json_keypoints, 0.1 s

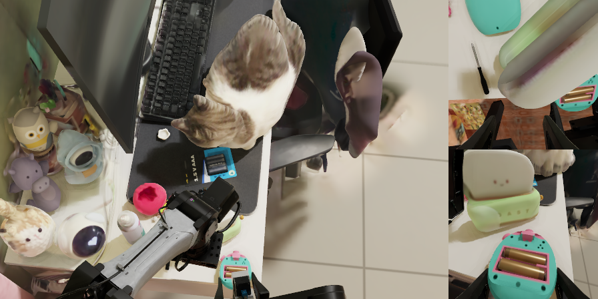R 151 -30 15, 93 6 -35, 5 -100 -3, 69. L 195 51 83, -2 3 -100, -29 -96 -3, 53. Camera -115 27 1219, 43 -5 -90, -11 -99 0
{"right": {"points": [39.3, -37.4, 57.2, 149.1, 14.1, 16.6, 153.8, -74.4, 13.8]}, "left": {"points": [197.8, 47.3, 203.1, 184.9, 16.3, 82.2, 206.0, 86.4, 84.2]}}

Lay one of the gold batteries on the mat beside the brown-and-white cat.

{"right": {"points": [43.8, -45.6, 56.5, 158.4, -7.0, 17.7, 156.3, -89.9, 18.0]}, "left": {"points": [202.2, 0.2, 215.4, 183.3, -32.4, 95.5, 207.4, 38.0, 95.7]}}
